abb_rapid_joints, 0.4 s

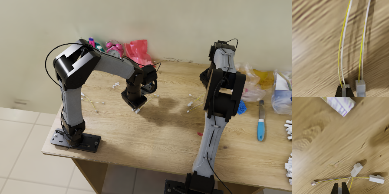R joints -4 132 113 -67 1 35, 456 -169 63, 7 0 -100, -41 -91 -2, 6. L joints -44 103 57 -45 0 -9, 252 111 13, -1 1 -100, -35 -94 0, 6. Camera -244 -178 874, 53 25 -81, 43 -90 0
T_ROB_R: MoveAbsJ [-3.6,131.9,113.1,-67.5,1.0,35.1], vmax, fine, tool0;
T_ROB_R: g_MoveTo 6.1;
T_ROB_L: MoveAbsJ [-43.5,102.7,57.0,-45.2,0.0,-8.6], vmax, fine, tool0;
T_ROB_L: g_MoveTo 6.2;

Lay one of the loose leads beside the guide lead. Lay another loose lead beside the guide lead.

T_ROB_R: MoveAbsJ [-3.4,132.1,113.1,-67.5,1.0,35.3], vmax, fine, tool0;
T_ROB_R: g_MoveTo 1.0;
T_ROB_L: MoveAbsJ [-43.3,104.3,57.2,-44.5,0.1,-8.6], vmax, fine, tool0;
T_ROB_L: g_MoveTo 21.2;
